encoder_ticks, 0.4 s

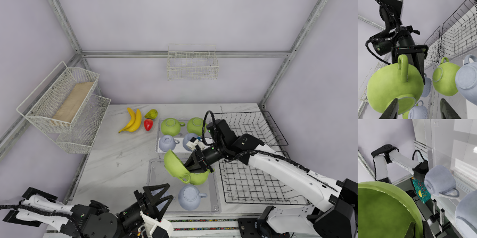R joints 41 82 69 -39 -58 61, 161 29 253, -31 85 -42, -16 -48 -86, 9. L joints -102 20 29 -16 -46 57, 74 89 284, 55 -83 -8, -43 -21 -88, 45. Camera -55 59 796, 64 -1 -76, -1 -100 1
2514,2984,2836,1607,1387,2744,9,886,2275,2382,1869,1521,2698,45

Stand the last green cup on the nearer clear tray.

2510,2964,2844,1663,1339,2751,0,864,2318,2293,2235,1490,2961,45
